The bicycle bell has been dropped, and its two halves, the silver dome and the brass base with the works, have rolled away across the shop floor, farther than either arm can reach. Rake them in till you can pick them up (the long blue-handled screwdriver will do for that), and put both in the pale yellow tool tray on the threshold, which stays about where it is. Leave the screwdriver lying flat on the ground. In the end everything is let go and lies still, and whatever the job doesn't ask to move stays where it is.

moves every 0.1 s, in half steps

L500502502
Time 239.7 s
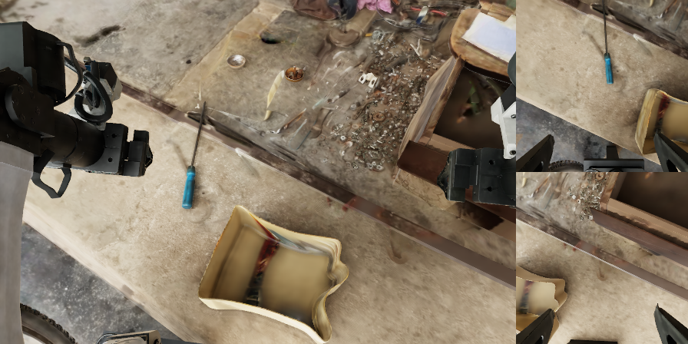C558 R574604307506590544599502483092 L441604320507587548599499488092

L500508508
L500518518502498502500
L501528528506498501500
L503538534506498501500
L505546536508496500500
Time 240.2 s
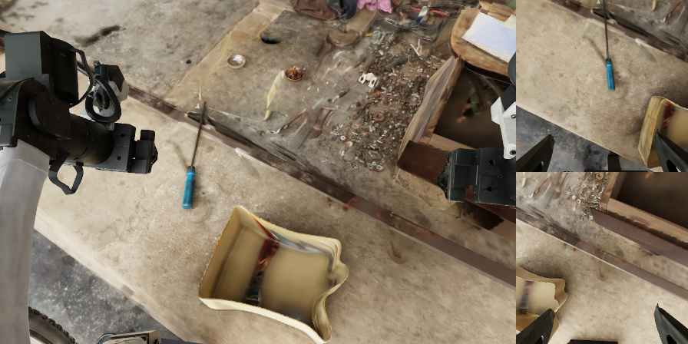C558 R574604307506590544599502483092 L441610325507586551599499488092

L507550537511494502500
L509558535511494502500
L509560533513492502500
L510564529515492501500
L513570524516492499500
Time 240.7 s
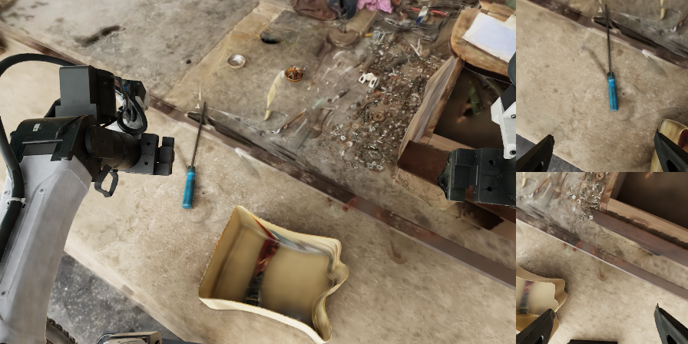C558 R574604307506590544599502483092 L443626335505581558599502490092

L514574518516492499500
L514574511516490499500
L515576505516490499500
L516574497516490497500
L512570489516490497500
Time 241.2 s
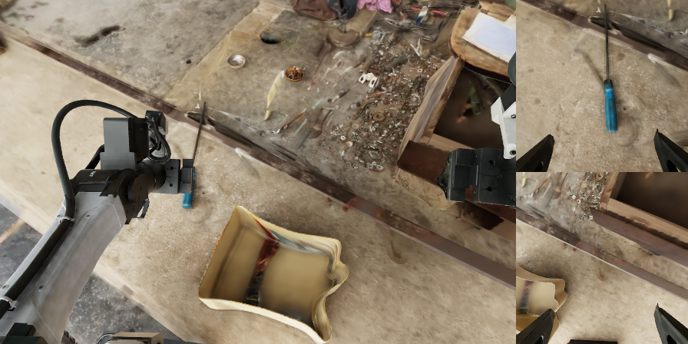C558 R574604307506590544599502483092 L447645338503574567600502493092

L511566484516490497500
L510558480516490497500
L509554476513490495500
L509546474513492495500
L507538474513492495500
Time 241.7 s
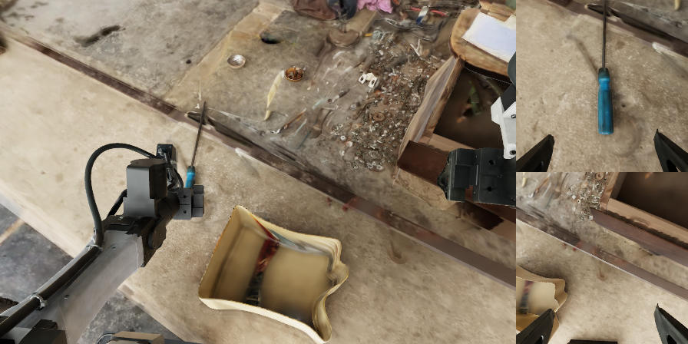C558 R574604307506590544599502483092 L450660334502568574600501496092

L505530475511492496500
L502520479511494496500
L501510485509494496500
L500502492507496496500
L502494498508496498500
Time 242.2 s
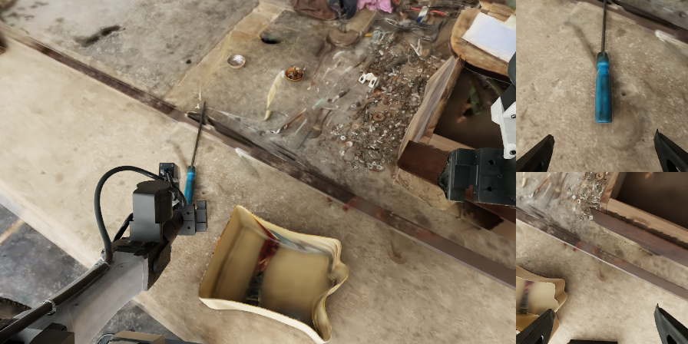C558 R574604307506590544599502483092 L450666329502565576600500498092

L502488502508496498500
L500486502506496499500
L501486504506498499500
L501486504506498499500
L501486504506498499500
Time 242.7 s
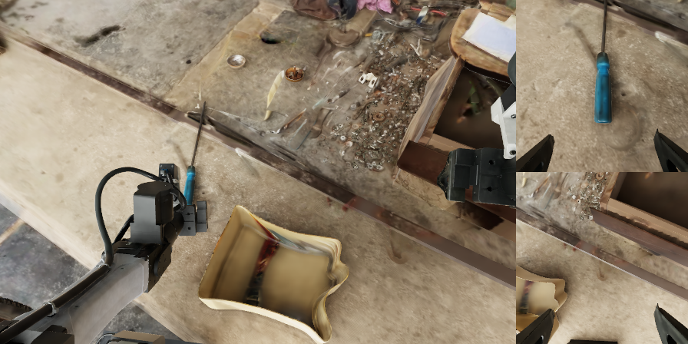C558 R574604307506590544599502483092 L450666329501564577600500499092

L501488504
L500492502
hold
hold
hold
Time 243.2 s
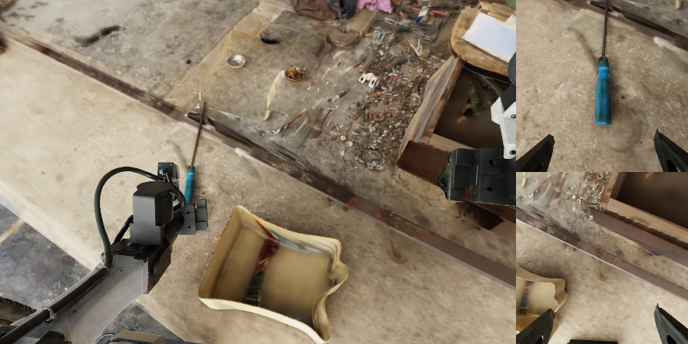C558 R574604307506590544599502483092 L450664330501563578600499500092

hold
L500516520500502500460
L499530539500502500460
L499554547494504501480
L501552547494504501500
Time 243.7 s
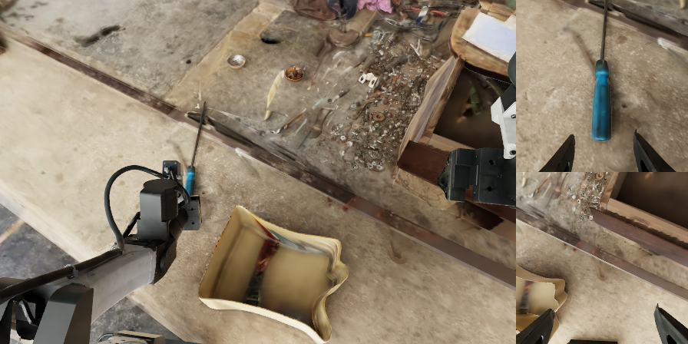C558 R574604307506590544599502483092 L451669334501562579600499500052

L501530545
L498520543
L498516541500504500500
L497518535
L498514529
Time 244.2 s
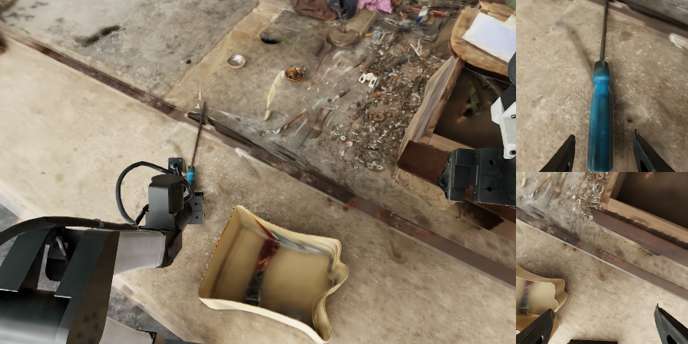C558 R574604307506590544599502483092 L451676340500563578600499500052

L499510527
L499510527500506500500
L499512527
L499512527
L499512527
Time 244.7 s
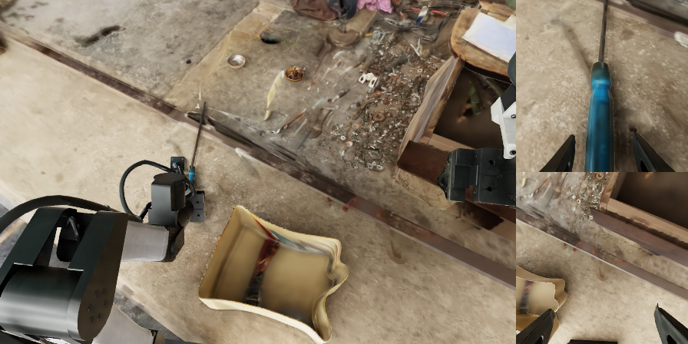C558 R574604307506590544599502483092 L451678343501563577600499500052

L498510523
L498506519
L497502517
L499500516
L499500516
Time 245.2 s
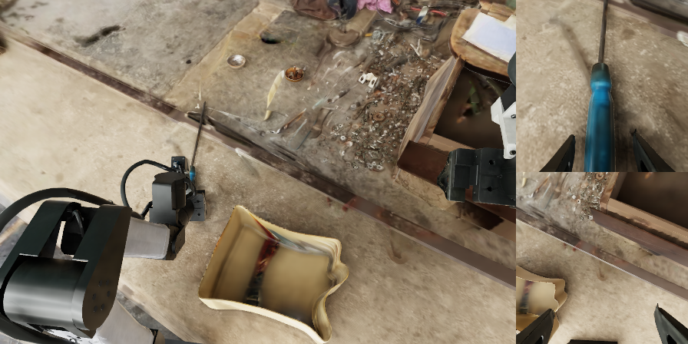C558 R574604307506590544599502483092 L451679343501563577600499500052

L499500515
L498500511
L499500506
hold
hold
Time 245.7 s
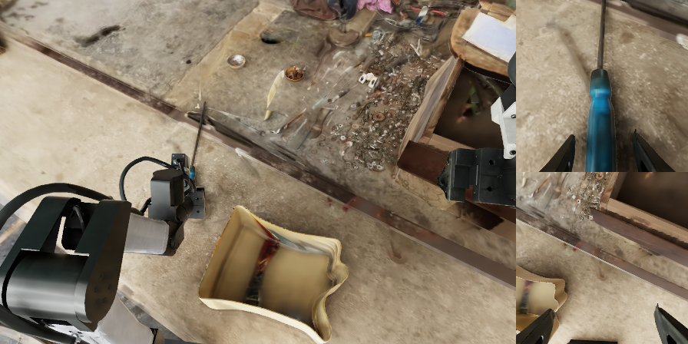C558 R574604307506590544599502483092 L451679345502563578600499497052

hold
hold
hold
L500502500500500500460
L500500500500500500460
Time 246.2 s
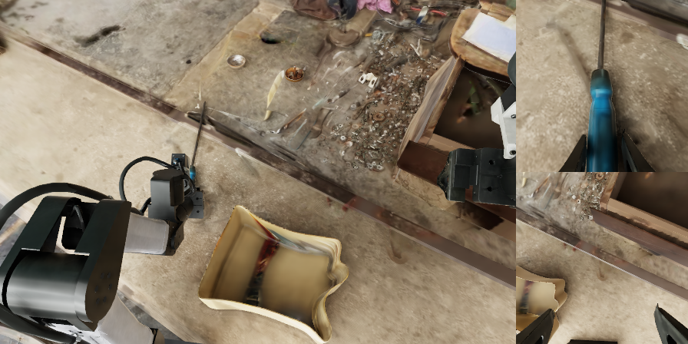C558 R574604307506590544599502483092 L451679345502563578600499497029

L500500500500500500470
L502500500500500500475
L500500500500500500475
L500500500500500500475
L505472507508500498490
L509442517518500498490
L536434528518500498490
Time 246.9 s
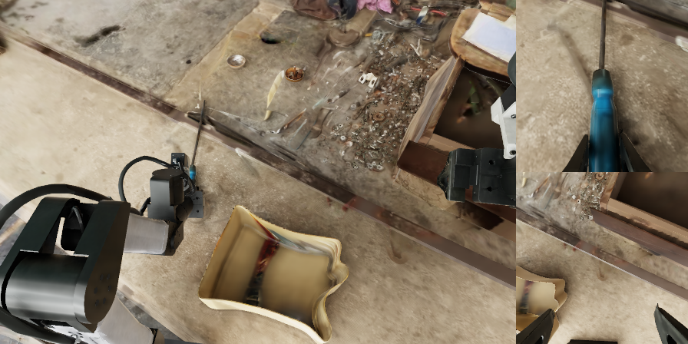C558 R574604307506590544599502483092 L451678346503562578600499497027

L560430537518498497490
L577436540514496497490
L549448531512492498490
L545456530511488496490
L553464530507488496490
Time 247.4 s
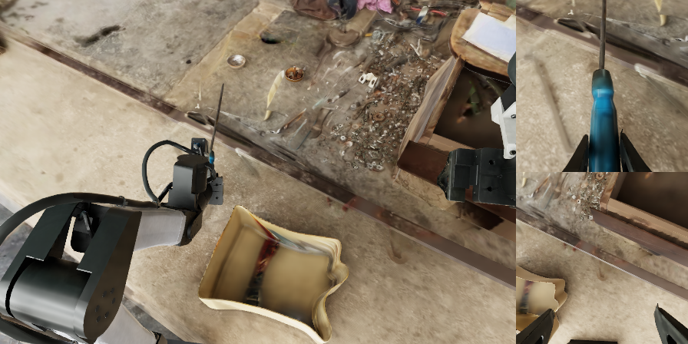C558 R574604307506590544599502483092 L464671352506559581600499494027

L572466533506490497490
L554474526504490497490
L550476525504486497490
L554478528504486497490
L572474533504488497490
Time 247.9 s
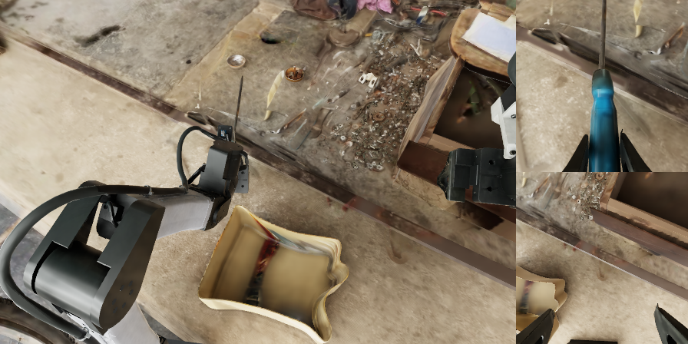C558 R574604307506590544599502483092 L479668357506560580600498494027

L554476526506488497490
L552474526507488496490
L556476528506488499490
L573476530504488499490
L556476526506490497490
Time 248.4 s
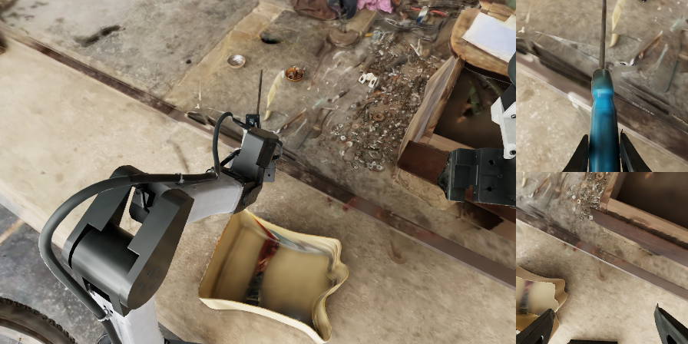C558 R574604307506590544599502483092 L493666362506561579600498494027

L556476528507488496490
L559482529506488497490
L574484532506488497490
L558484523506490497490
L556482526507490496490
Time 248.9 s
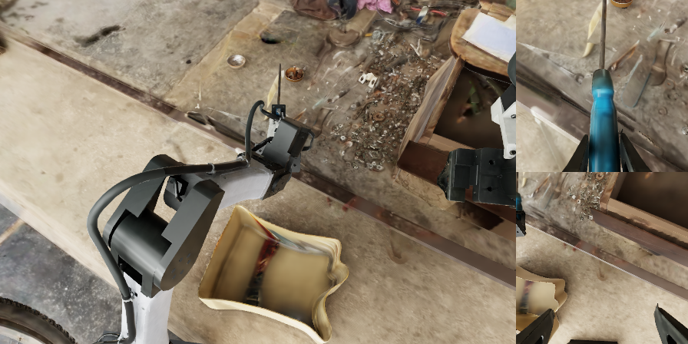C558 R574604307506590544599502483092 L506665367506561579600497495027

L559482529508488498490
L574484534508490498490
L560484523508490498490
L560484523506490497490
L560484527504490497490
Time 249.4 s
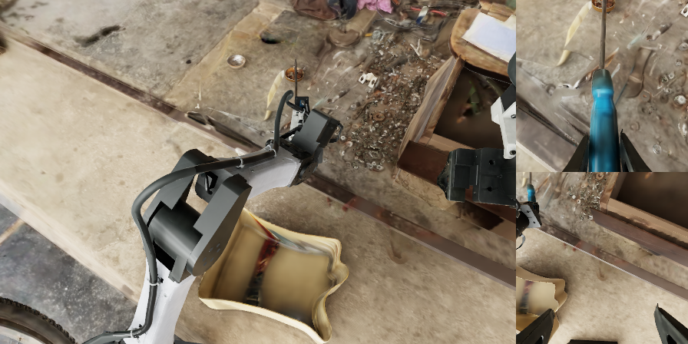C558 R574604307506590544599502483092 L519665373505562578600497496027

L574482534505490495490
L560484523505490495490
L562488523501490494490
L558490525497490494490
L561490529496490493490
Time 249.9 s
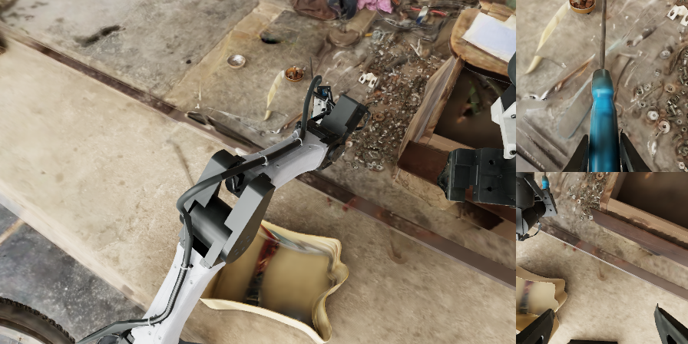C558 R574604307506590544599502483092 L532666379504566575600496498027

L557492521496492493490
L545492513500494492490
L533500504501496494490
L520510496
L515516495500496498490
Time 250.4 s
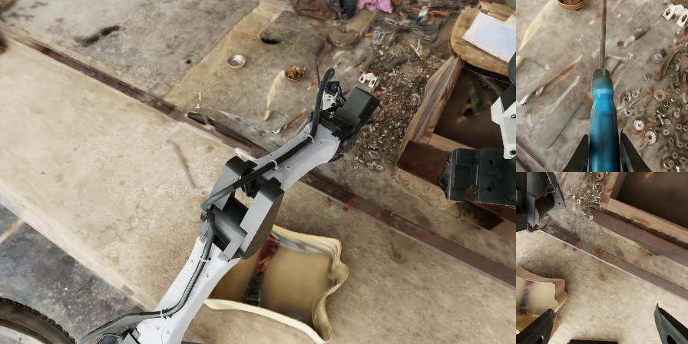C558 R574604307506590544599502483092 L537667382504568573600494500027

L515516493
L515514493500496500490
L515510493
L515508493500498500490
L515508493
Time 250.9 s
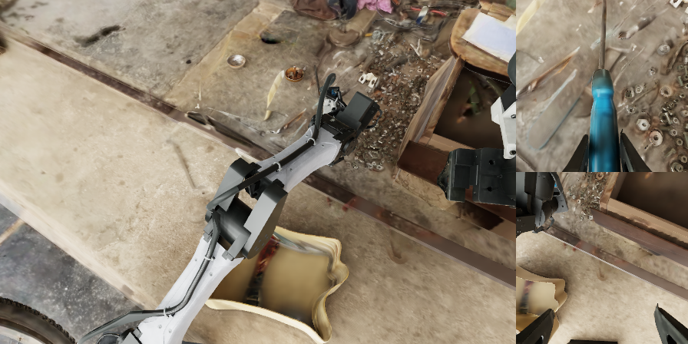C558 R574604307506590544599502483092 L538672382503570572600496500027

L513502493
L513498493
L513496493
L511494496
L511494494
L511494494
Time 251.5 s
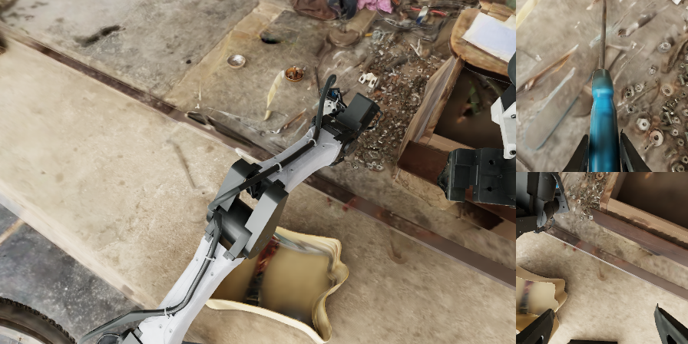C558 R574604307506590544599502483092 L538672382503570571600495500027

L509496496
L506496499
L498496502
L493498504
L493500504
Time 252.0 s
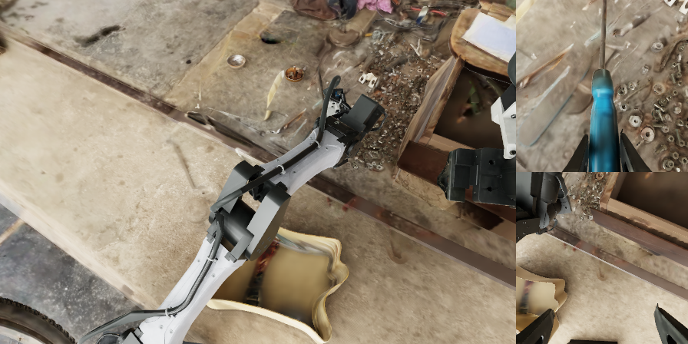C558 R574604307506590544599502483092 L540672381504569572600494500027

L494500501
L496500501
hold
hold
hold
L492506500498494498490
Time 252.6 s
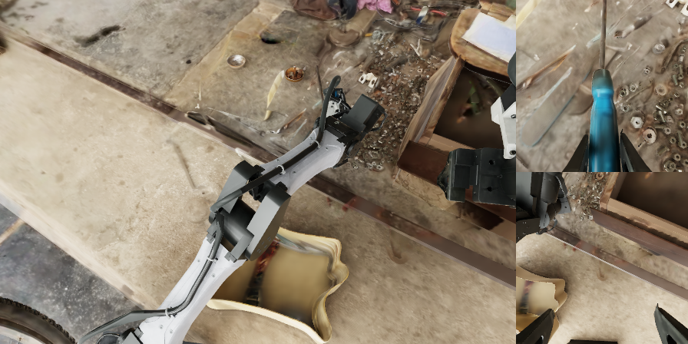C558 R574604307506590544599502483092 L540672381503569572600495501027

L487510498498490498490
L484510501499486496490
L482508503499484494490
L478506504500480492490
L477506507500478492490
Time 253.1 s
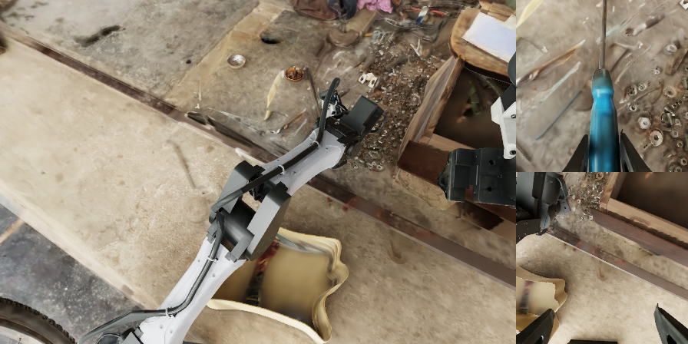C558 R574604307506590544599502483092 L538673380498570572599493509027

L473504507500476490490
L471504510502476489490
L468502512502476489490
L464502513502474489490
L460504514502472491490
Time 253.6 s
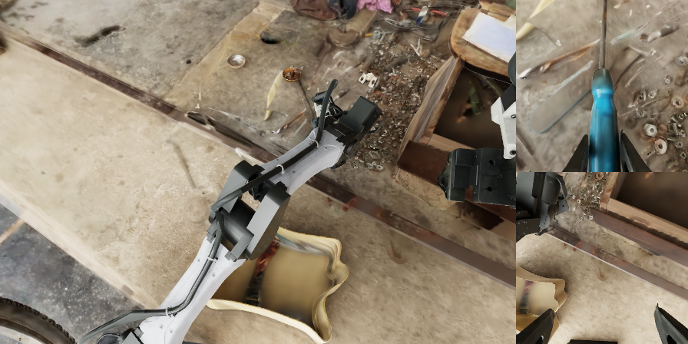C558 R574604307506590544599502483092 L536673380494570572597486521027

L458502514504472491490
L456502515504472491490
L456502515504470491490
L455502511504470491490
L455502511505470493490
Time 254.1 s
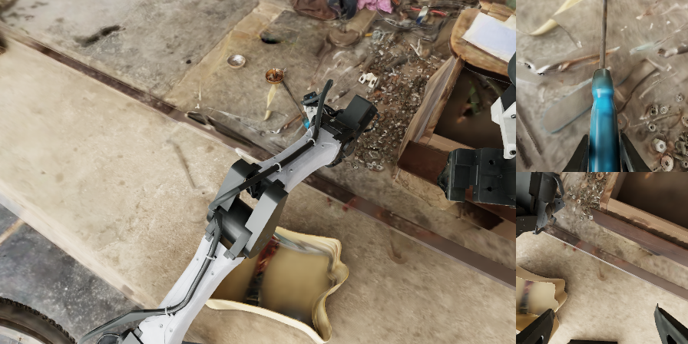C558 R574604307506590544599502483092 L532673381488569572592480535027

L457502510505472493490
L455502509505472493490
L457502508507472493490
L454502507505470495490
L452502503505470495490
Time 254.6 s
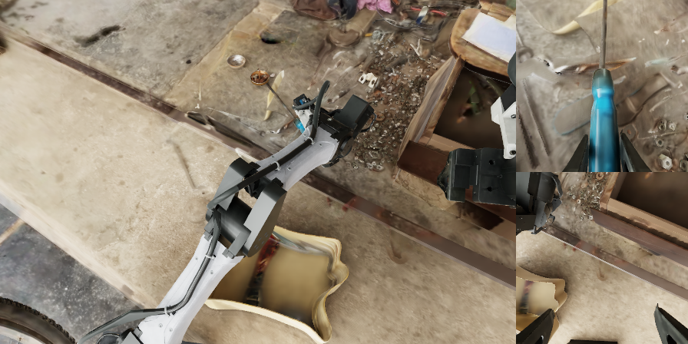C558 R574604307506590544599502483092 L528673382481568571584474547027

L454500505507470495490
L452500505507470495490
L447500500504472499490
L449502498502476502490
L453500499502478502490
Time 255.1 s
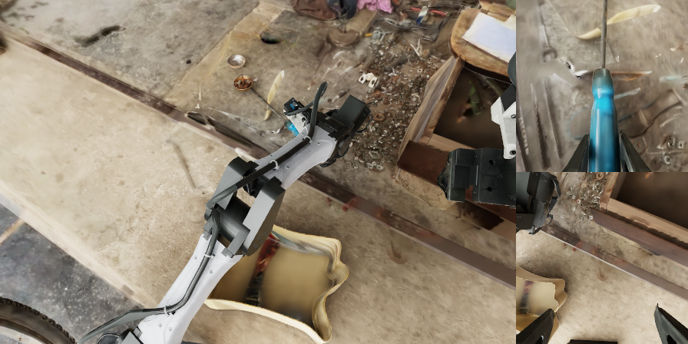C558 R574604307506590544599502483092 L524674382474567569576470557027

L470496502501490504490
L487492507501502506490
L502486510501512506490
L513480512499520506490
L516452511503524506490
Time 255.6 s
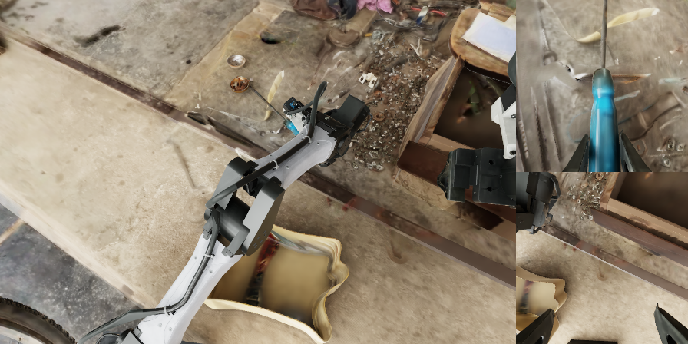C558 R574604307506590544599502483092 L524673382475566571578470555027

L522422510507526503490
L496406533507530507490
L470390557508536511490
L447398574509536513490
L427422575505532517490
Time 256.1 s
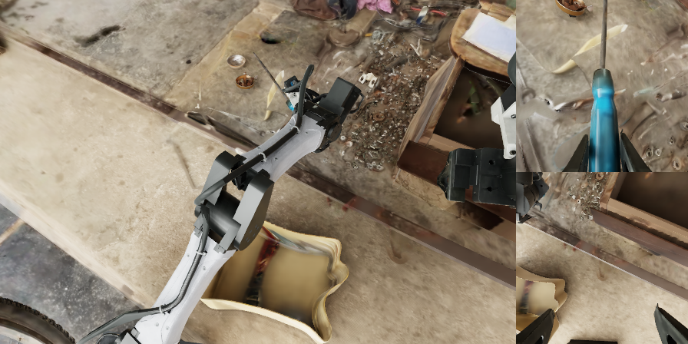C558 R574604307506590544599502483092 L521664392484561577587471541027

L428450567500532522490
L455468541498528519490
L464468536497530517490
L459466541499532515490
L446466549499536515490
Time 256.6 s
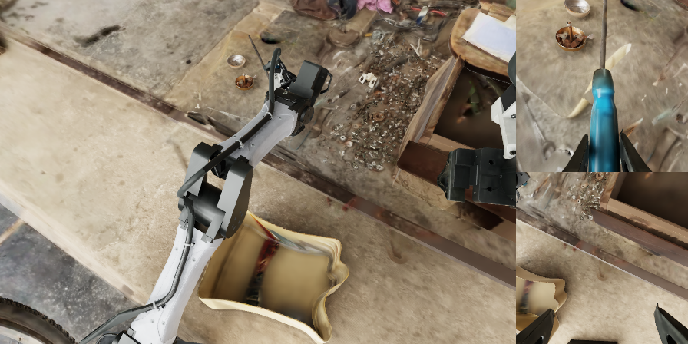C558 R574604307506590544599502483092 L509662402487561578594482529027

L449468541500528510490
L444470537498528513490
L448470535499532515490
L447468539499536515490
L458468533500530510490
